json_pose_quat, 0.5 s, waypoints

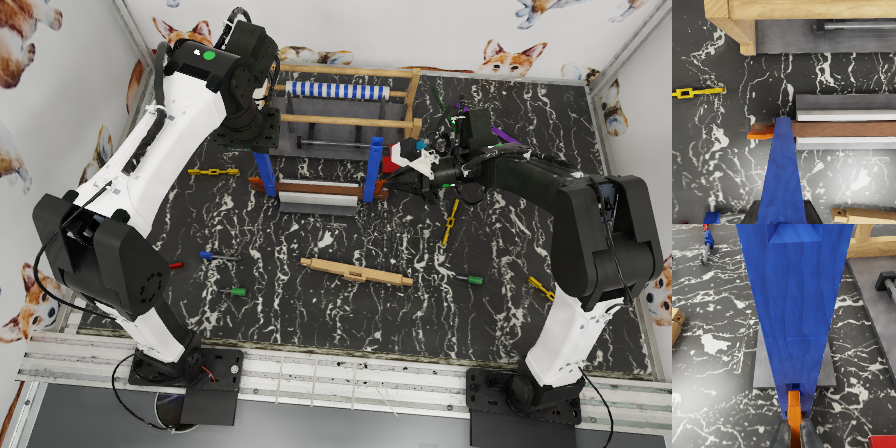R 377 -46 89, -1 89 -46, 100 2 1, 6. L 372 203 199, 26 0 -97, 1 -100 0, 20. Camera -33 35 801, 40 3 -92, 8 -100 1
{"right": {"position": [0.377, -0.046, 0.089], "rotation": [0.368, -0.598, -0.610, -0.366], "gripper": 0.006}, "left": {"position": [0.372, 0.203, 0.199], "rotation": [0.001, 0.991, 0.006, 0.132], "gripper": 0.020}}

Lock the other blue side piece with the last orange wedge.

{"right": {"position": [0.379, -0.046, 0.078], "rotation": [0.362, -0.606, -0.611, -0.359], "gripper": 0.000}, "left": {"gripper": 0.000}}
